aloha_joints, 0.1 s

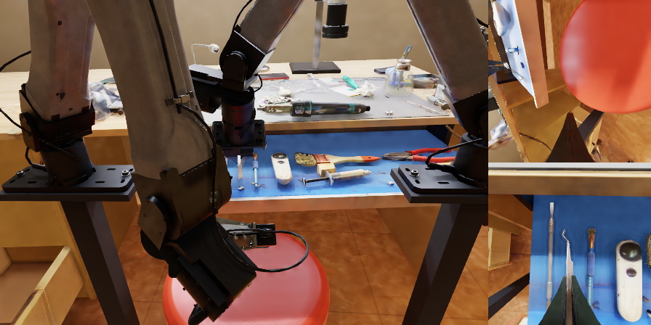R joints 75 123 68 -24 27 68, 174 55 -42, 47 5 -88, 9 -100 -1, 8. L joints -126 129 50 -39 -36 -48, -32 98 -85, 70 -4 -71, -71 -6 -70, 0. Camera -414 1 270, 88 7 -48, 6 -100 -3
[-2.200, 2.250, 0.865, -0.681, -0.629, -0.840, 0.00, 1.313, 2.153, 1.195, -0.424, 0.463, 1.183, 0.08]

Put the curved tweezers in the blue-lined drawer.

[-2.200, 2.250, 0.865, -0.681, -0.629, -0.840, 0.00, 1.305, 2.208, 1.194, -0.366, 0.487, 1.192, 0.00]
